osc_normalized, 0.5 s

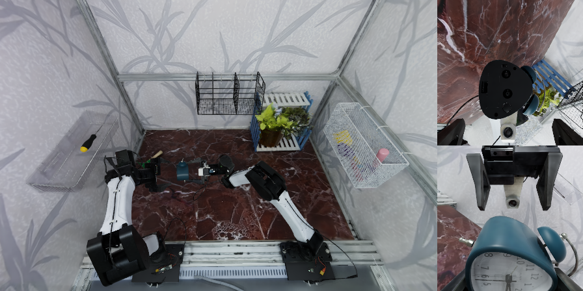R 320 201 144, -17 97 15, 79 5 61, 79. L 278 280 200, 51 -56 -65, 80 4 60, 92. Camera -140 54 874, 65 0 -76, -1 -100 -1

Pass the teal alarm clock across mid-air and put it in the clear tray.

[-0.002, 0.001, -0.001, 0.000, 0.000, 0.000, 0.16, 0.036, -0.079, -0.084, -0.029, 0.030, 0.043, -0.99]
